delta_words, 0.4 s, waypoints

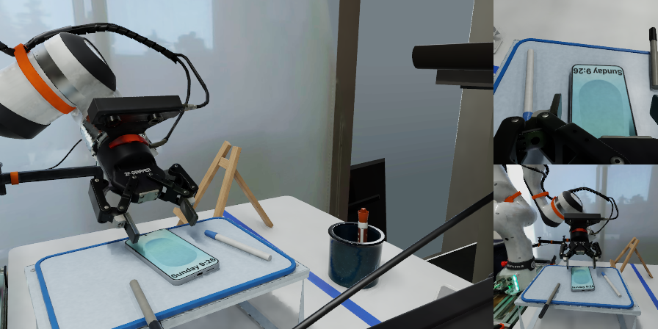R -107 223 507, 55 56 -63, -75 0 -66, 87. Camera 404, 0 25 97, 100 0 0

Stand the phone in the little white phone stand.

R right 4 down 22 away 3 tipaway 0
